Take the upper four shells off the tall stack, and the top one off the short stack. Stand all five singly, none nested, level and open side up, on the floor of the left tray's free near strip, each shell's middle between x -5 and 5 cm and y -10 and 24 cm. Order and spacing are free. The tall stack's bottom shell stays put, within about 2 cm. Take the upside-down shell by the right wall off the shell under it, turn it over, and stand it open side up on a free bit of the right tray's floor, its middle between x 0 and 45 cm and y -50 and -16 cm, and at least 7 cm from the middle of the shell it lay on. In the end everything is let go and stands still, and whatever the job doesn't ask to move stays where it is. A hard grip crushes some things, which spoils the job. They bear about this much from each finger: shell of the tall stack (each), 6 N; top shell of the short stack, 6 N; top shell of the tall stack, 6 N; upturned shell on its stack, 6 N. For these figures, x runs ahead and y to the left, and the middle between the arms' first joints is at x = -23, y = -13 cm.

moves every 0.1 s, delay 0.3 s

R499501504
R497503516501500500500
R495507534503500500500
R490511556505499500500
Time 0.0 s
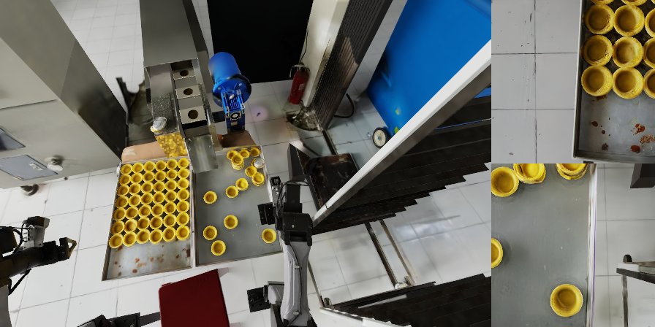C561 R521691314491587548598499520092 L337692281490589544598501520092

R483515575509499501500
R477519588512500501500
R471521597515500502500
R466525601517501502500
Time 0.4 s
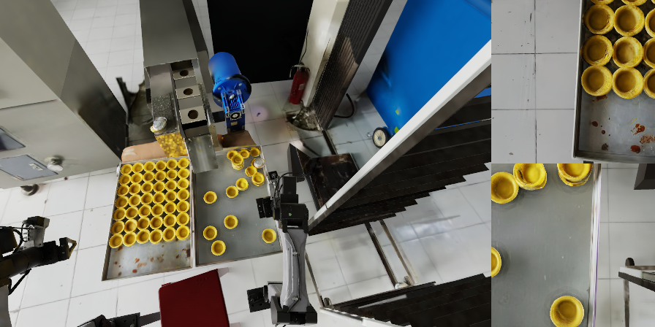C561 R517699328489588547597500523092 L337692281490589544598501520092

R461528602518501503500
R456530598520502503500
R453531591520502504500
R453530581520502505500
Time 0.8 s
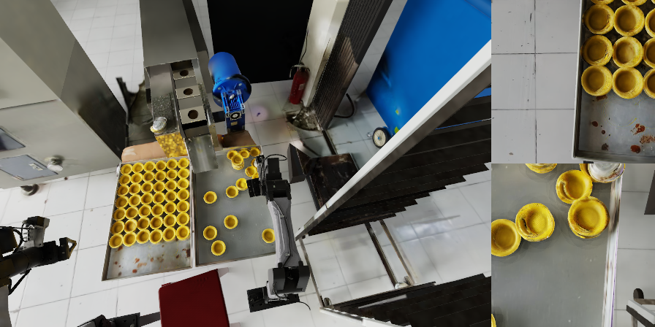C561 R506715355486585551597501526092 L337692281490589544598501520092

R456527571519502505500
R462521560518503505500
R468512548516503505500
R477501537514503504500
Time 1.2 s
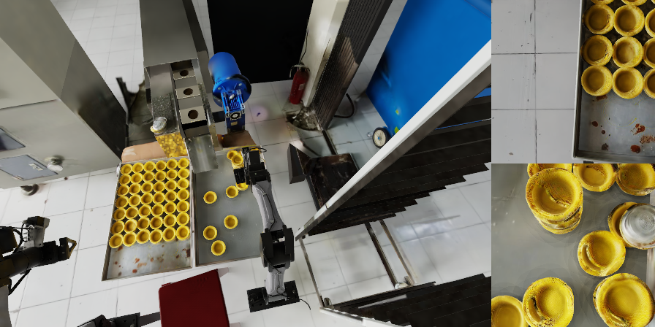C561 R494730373483580558596501528092 L337692281490589544598501520092

R487491527512503503500
R494486521510503502500
R497486516508503502500
R497489513506503501500
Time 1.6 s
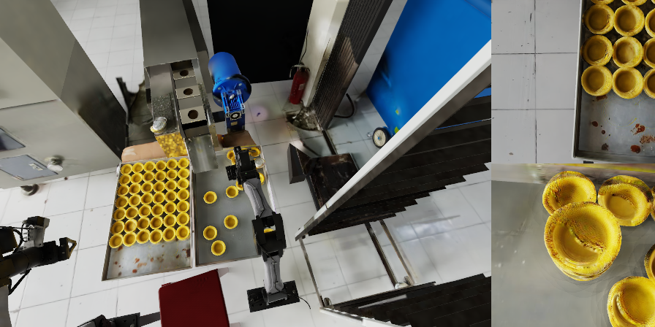C561 R486738382481575564596501528092 L337692281490589544598501520092

R497491512505503501500
R497491511505502501500
R497493509504502501500
R497498505
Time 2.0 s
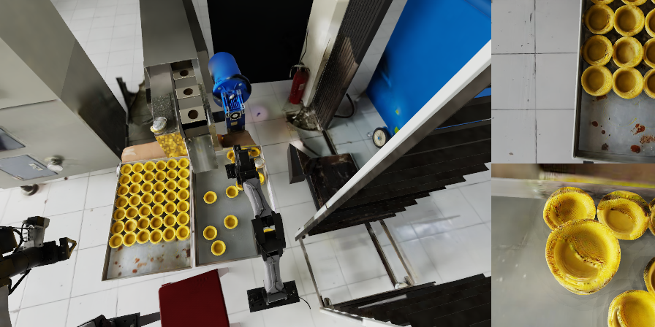C561 R486736384481573566596501526092 L337692281490589544598501520092

R498501502
R499502501
hold
hold
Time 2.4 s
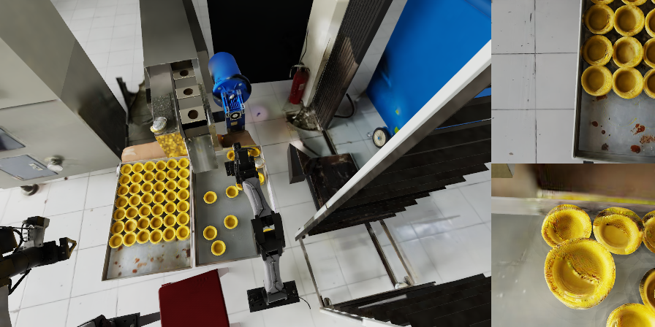C561 R485734386481570569597501525092 L337692281490589544598501520092

hold
hold
R500509511500500500484
R499517520500499500484
R499520520499499500491
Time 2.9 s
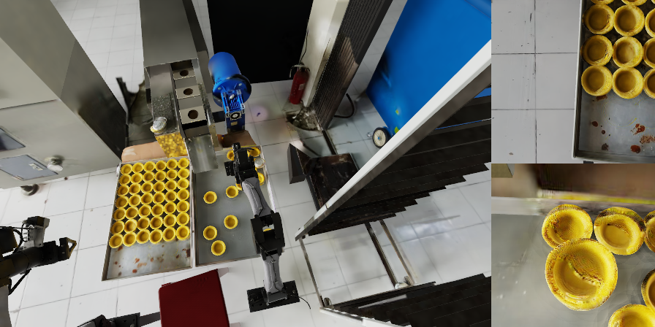C561 R485735386482570569597501525092 L337692281490589544598501520092

R500522517
R501517514
R500511514
R501510510
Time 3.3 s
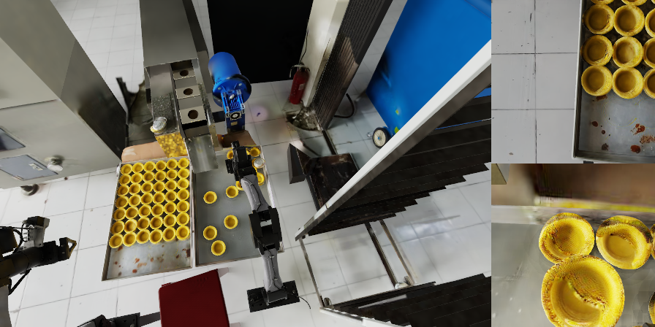C561 R484740392482570569597501525077 L337692281490589544598501520092

R501510508
R501510506
R501509506
R501509506
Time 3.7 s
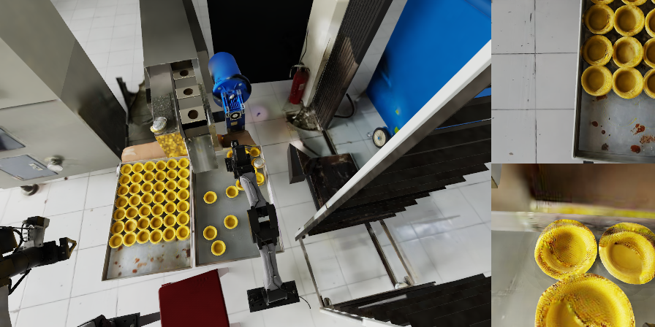C561 R483743396482570569597501525077 L337692281490589544598501520092

R501508504
R501508503
R502509503
R502508502
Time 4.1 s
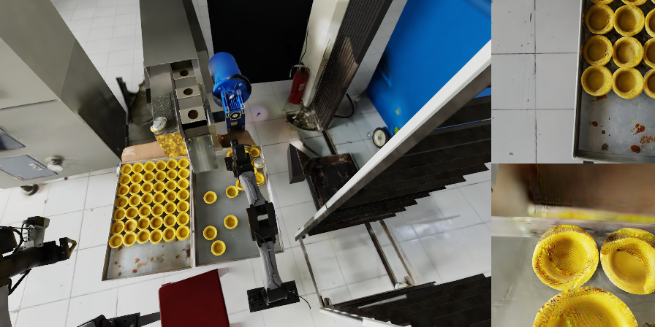C561 R482745399482569570597501525077 L337692281490589544598501520092

R502508500
R503507497
R503505497
R503505497
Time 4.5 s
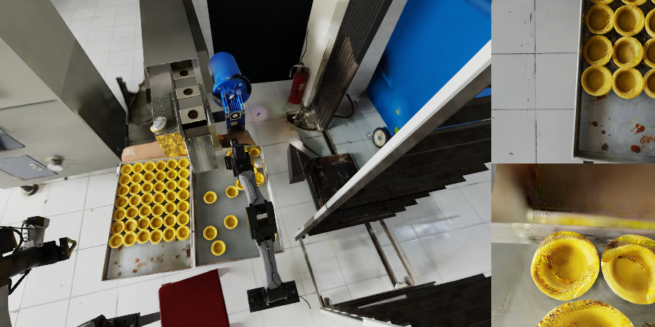C561 R482746400482569570597501525077 L337692281490589544598501520092

R503505497
R503505497
R502505497
R500505497
R499505497
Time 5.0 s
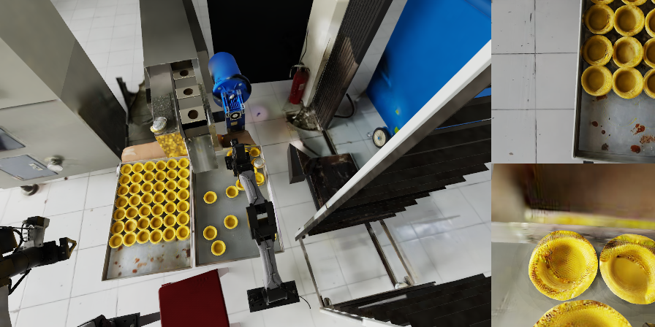C561 R483746401482569570597501525077 L337692281490589544598501520092

R499504497
R499502498
hold
hold
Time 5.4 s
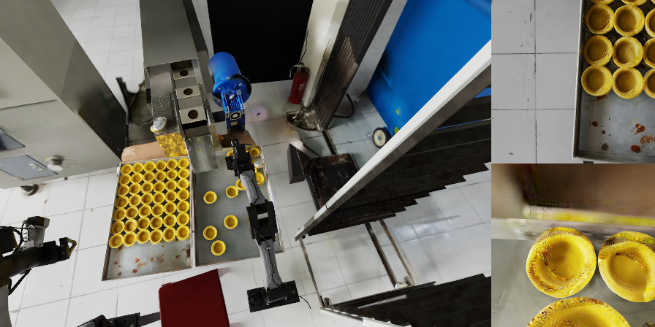C561 R483747400481570569597501525077 L337692281490589544598501520092

hold
R500500500501501500482
R499500500501501500482
R500500500501501500490
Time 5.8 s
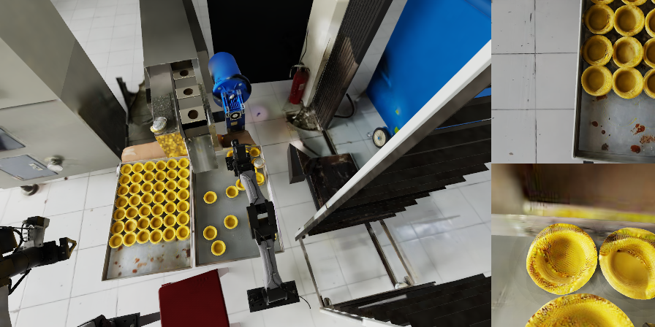C561 R483747400481570569597501526077 L337692281490589544598501520092

hold
hold
hold
hold
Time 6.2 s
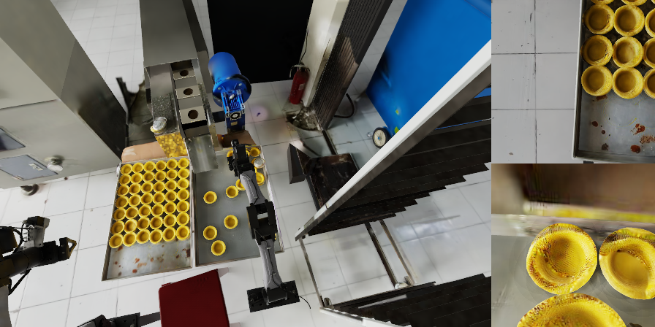C561 R483747400481570569597501526060 L337692281490589544598501520092

hold
hold
R501500498
R501499498
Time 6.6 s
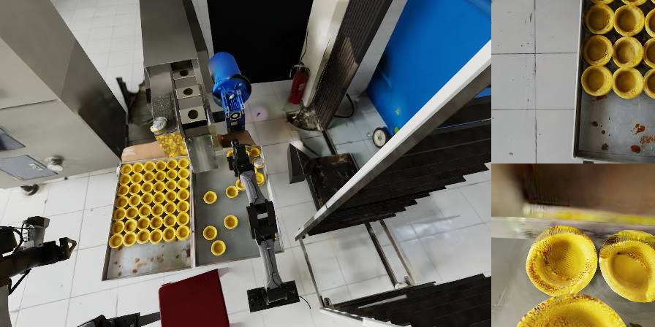C561 R483747400481569570597501526060 L337692281490589544598501520092

R501499498
R501499498
R501499498
R501499498
R501499498
R501499498
R501499499
R501499499
R501491499
R501483499
R501471499
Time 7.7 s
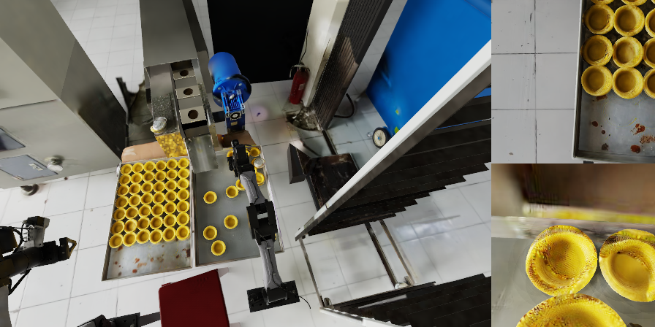C561 R483747400481570569597501525060 L337692281490589544598501520092

R501459500
R502449493
R504442486505499501500
R505447483505500501500
R504453485507499501500
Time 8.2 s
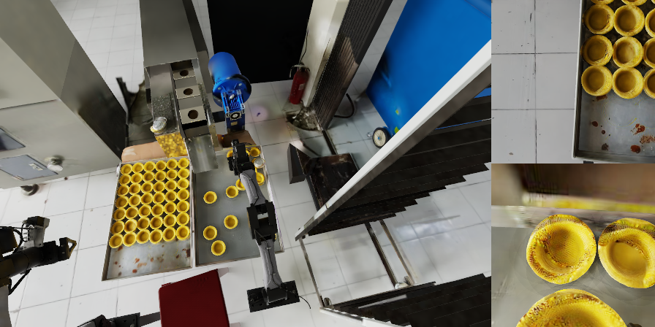C561 R484743397482574565597501525060 L337692281490589544598501520092

R502463491507499501500
R502474494506500501500
R501476499507499501500
R500474500507499501500
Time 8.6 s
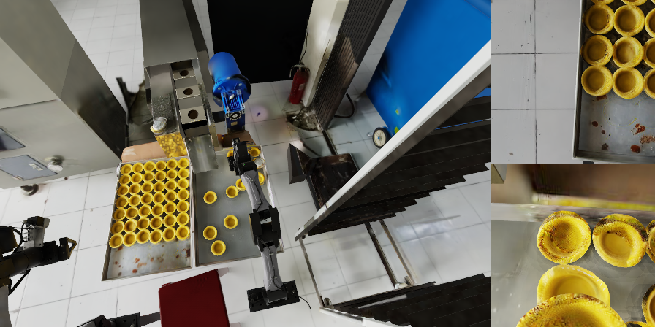C561 R485735390482574565597502525060 L337692281490589544598501520092

R500469502509499501500
R499466502509499502500
R500466502509499502500
R499468505509499502500
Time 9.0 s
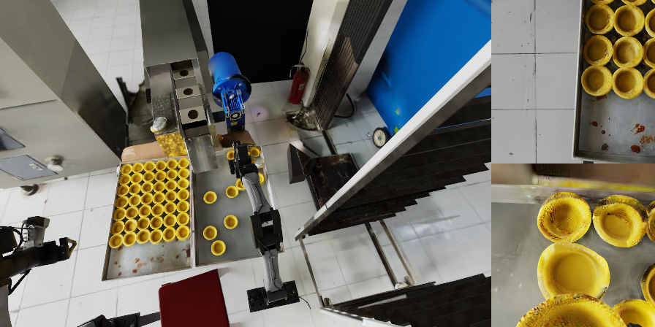C561 R486736387483576563597502525060 L337692281490589544598501520092

R498472507509499501500
R498475508509499501500
R498476509508499501500
R498474510509499501500
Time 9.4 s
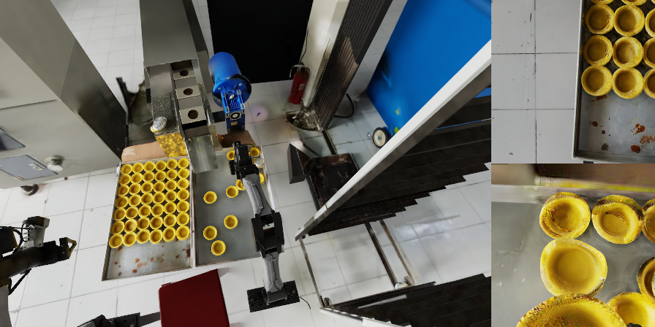C561 R486733385482575564597502525060 L337692281490589544598501520092

R497472510509499502500
R497473510509499502500
R497475510509500502500
R497481510507500501500
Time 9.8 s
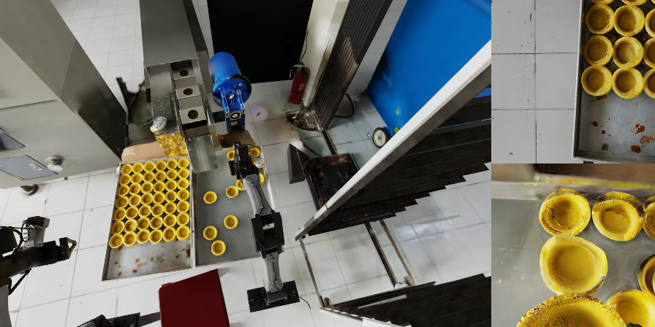C561 R486734385482576563597502525060 L337692281490589544598501520092

R498488508505500501500
R500495505
R500501502
R500503500
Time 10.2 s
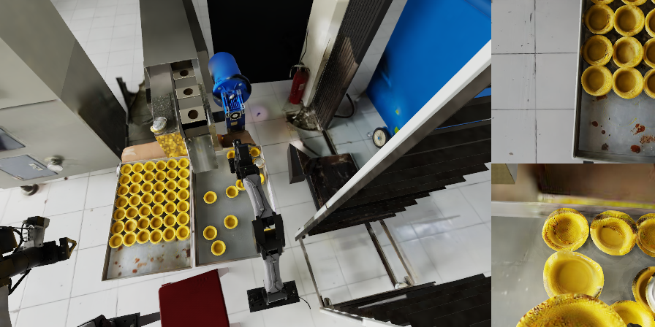C561 R486727387481571568597501525060 L337692281490589544598501520092

R500503500
R500504500
R500504500
R500503500
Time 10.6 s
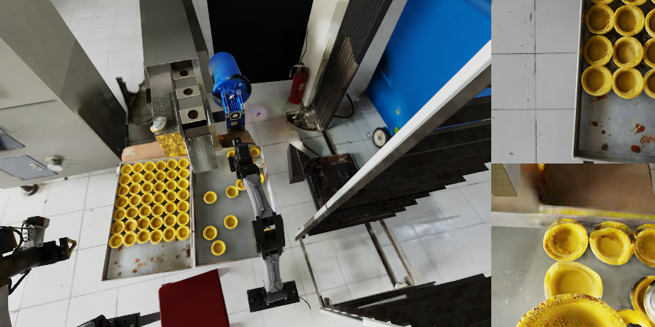C561 R486727388481570569597501525060 L337692281490589544598501520092

R501503500
R500503500
R500503500
R500503499
R494504499499498499500
R477505497499495499500
R451507493499490499500
R418513484498483499500
R387525471496476499500
R368537456494472498500
R408539464493480497500
R404538454493478497500
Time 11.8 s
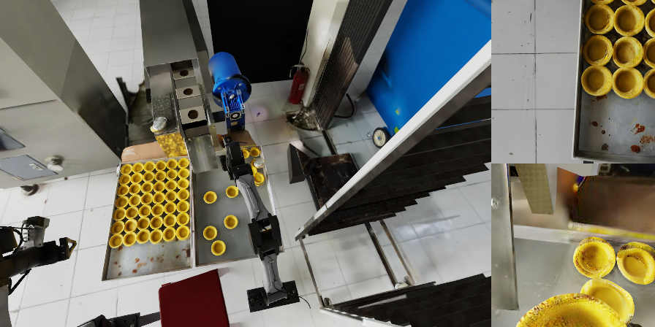C561 R460722384469565569591500541060 L337692281490589544598501520092

R393535439494475498500
R370537414494469498500
R399538424493474496500
R398543405493472495500
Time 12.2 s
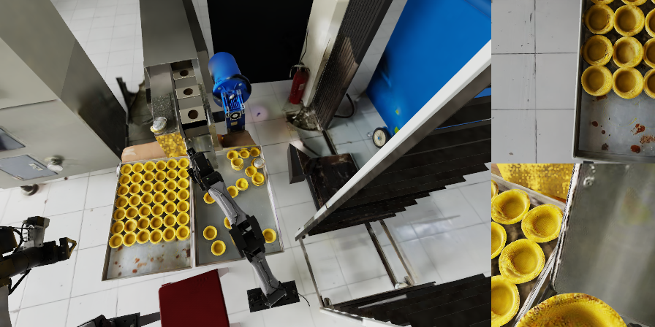C561 R426726371454565560579499562060 L337692281490589544598501520092

R405545394493471494500
R437540425493480495500
R431543403493476494500
R431546384493473493500
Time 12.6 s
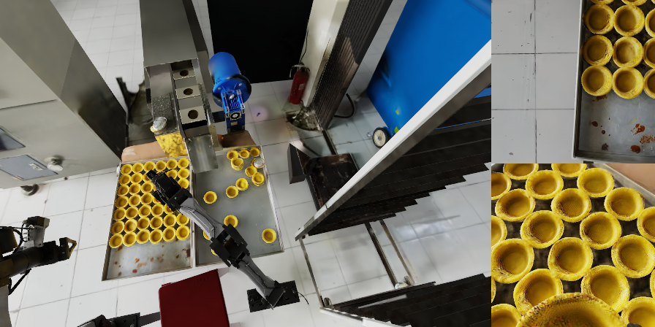C561 R393729346439565546559498580060 L337692281490589544598501520092

R451540412494480494500
R454544399494478493500
R461544397494478493500
R465543399495478493500
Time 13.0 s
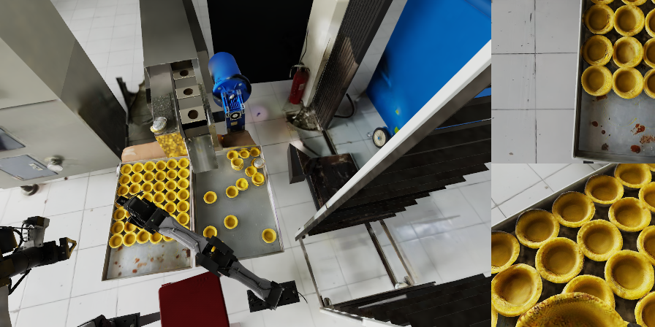C561 R369733316430564531538497592060 L337692281490589544598501520092

R474543408495480492500
R486540430495485492500
R498535462495491492500
R504532485495495492500
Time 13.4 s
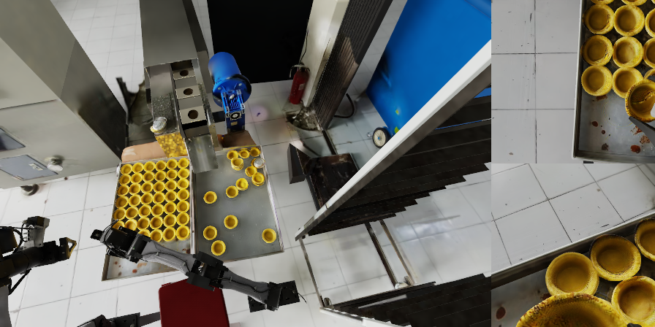C561 R355737286425565516519497598060 L337692281490589544598501520092

R507531499495498492500
R507531499495498493500
R507533497495498492500
R507534496495497492500
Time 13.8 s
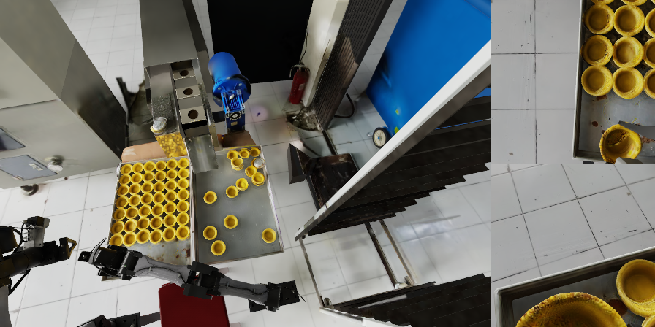C561 R353738276425565511512497599060 L337692281490589544598501520092

R507533496496498492500
R506525497497498494500
R504512498498499497500
R502503499
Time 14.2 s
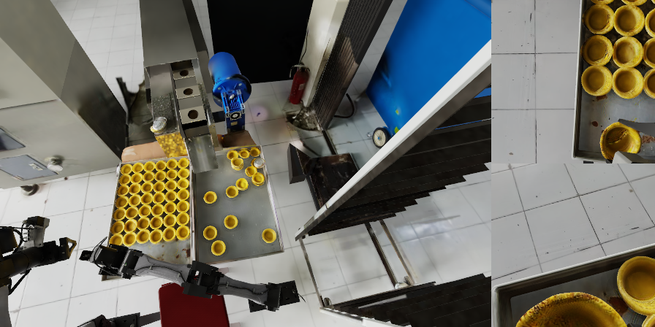C561 R353743276427568509511500599060 L337692281490589544598501520092

hold
hold
R500496500
R499495501
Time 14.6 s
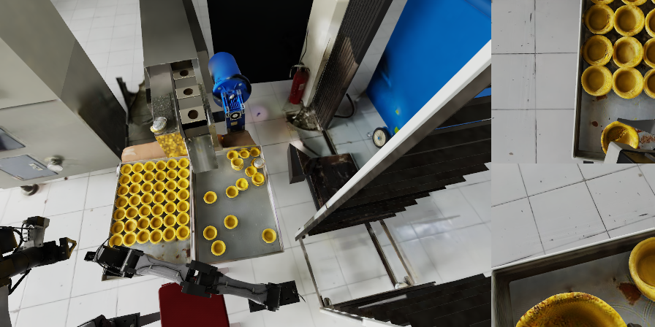C561 R355747276429571506510501599060 L337692281490589544598501520092

R499494501
R498491501
R498492501
R498491501
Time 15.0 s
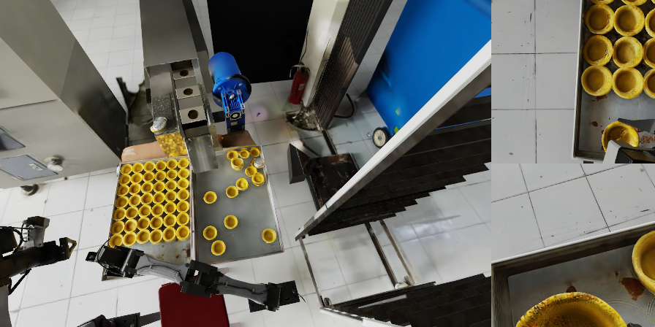C561 R355749275430571506510501599060 L337692281490589544598501520092

R498491501
R495500502
R493508504
R491517505
R489525506
R489533505
R489539503
R490534502
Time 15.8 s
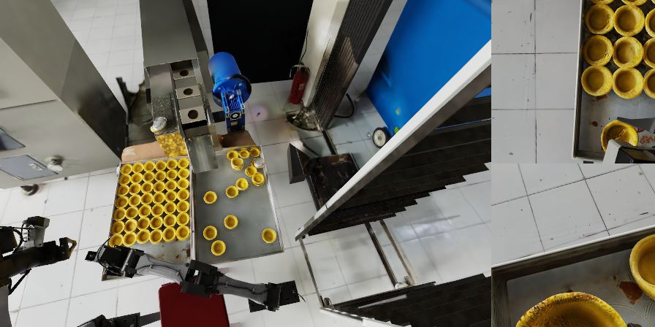C561 R354748276428570507511501599060 L337692281490589544598501520092

R489524501
R489515501
R489511501501500503500
R491511501
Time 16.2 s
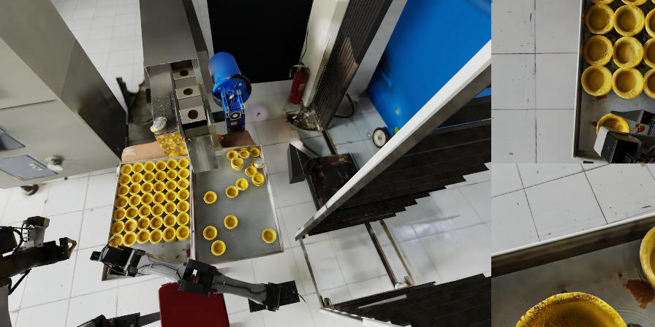C561 R353759277431572506511502599060 L337692281490589544598501520092

R493513500
R494513500
R494513500
R494512500501500501517
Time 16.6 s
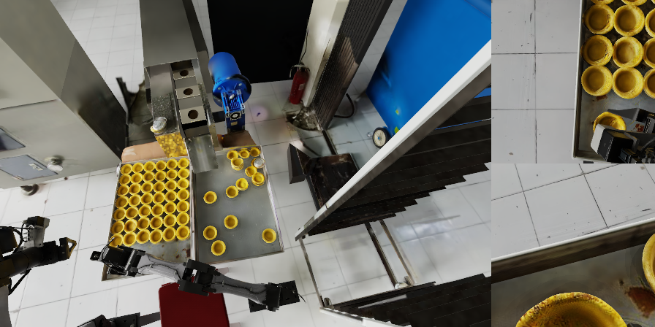C561 R352759277430571507511501599060 L337692281490589544598501520092

R494511500501500501517
R495511500501500500510
R495512500
R497512499
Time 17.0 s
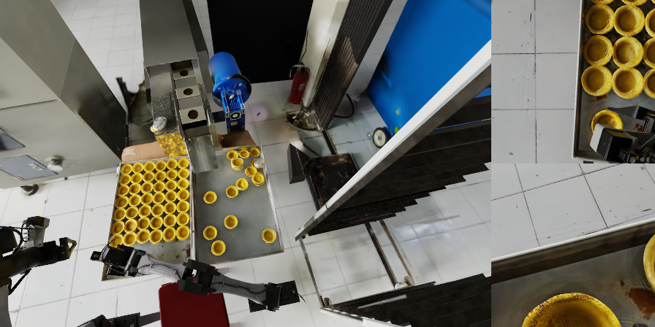C561 R351759278429570507511501599076 L337692281490589544598501520092

R500510498
R503493498
R505476499
R516458498
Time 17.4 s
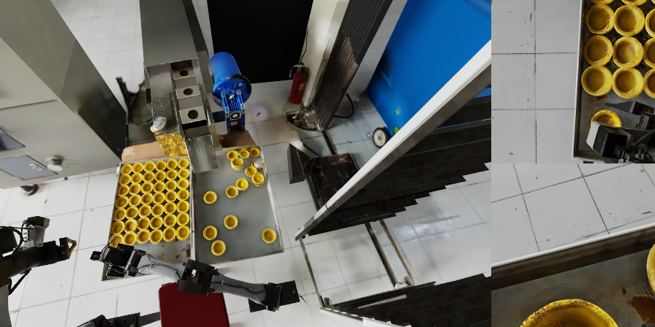C561 R350762278429570507511501599076 L337692281490589544598501520092

R526442497
R542430495
R529428497501500506500
R534429499501500508500
